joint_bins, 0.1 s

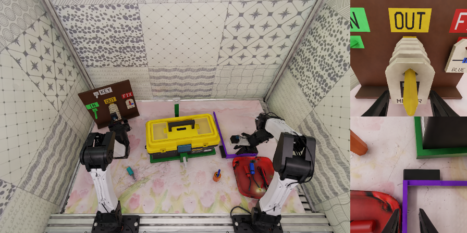R joints -11 111 77 -68 -31 -109, 321 -279 65, -6 54 -84, 100 8 -2, 28. L joints 2 123 48 69 -22 -2, 512 382 95, 91 40 -11, 40 -92 1, 57. Camera -107 29 895, 62 2 -78, 0 -100 -2

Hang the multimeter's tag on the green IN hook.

128 128 128 128 128 128 76 128 128 128 127 128 128 148
